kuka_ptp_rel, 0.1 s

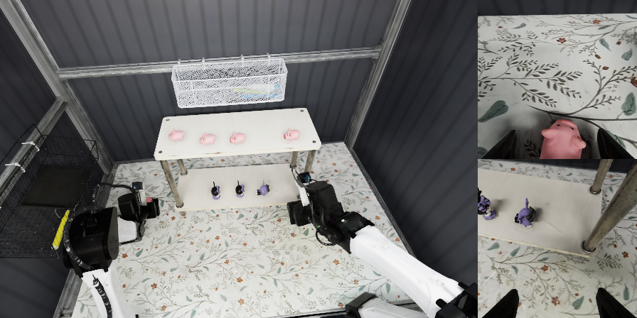R joints 22 63 44 -21 9 7, 320 -203 175, 75 13 -65, 18 -98 0, 71. L joints 7 120 52 38 6 3, 504 352 18, 86 1 -51, 1 -100 0, 71. Camera -120 10 874, 69 -4 -72, -10 -99 -4

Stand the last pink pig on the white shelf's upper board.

R: GRIP(71.5)
L: PTP_REL {A1 0.46, A2 -0.05, A3 -0.08, A4 0.03, A5 1.16, A6 0.75}
L: GRIP(63.0)
